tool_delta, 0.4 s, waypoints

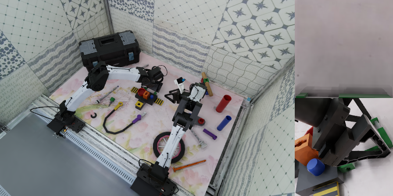R 134 899 614, -85 35 40, 53 46 71, 57. L 42 950 722, 25 85 46, 87 1 -50, 87. Camera 964, 0 84 55, 100 0 0

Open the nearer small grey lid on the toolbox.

R500500500500500500501 L505500471499499501501
